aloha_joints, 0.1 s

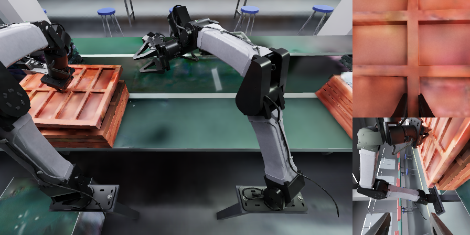R joints 34 133 135 -48 -74 35, 350 121 287, -37 91 -19, 22 -12 -97, 54. L joints 12 104 94 -68 -27 -74, 362 468 169, 8 50 -86, 100 -5 7, 15. Camera -86 -5 551, 62 2 -79, 1 -100 -1
[0.202, 1.819, 1.648, -1.180, -0.476, -1.286, 0.16, 0.592, 2.324, 2.351, -0.838, -1.286, 0.607, 0.59]

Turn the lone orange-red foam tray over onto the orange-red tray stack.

[0.206, 1.840, 1.574, -1.180, -0.496, -1.318, 0.00, 0.593, 2.328, 2.363, -0.834, -1.283, 0.605, 0.60]
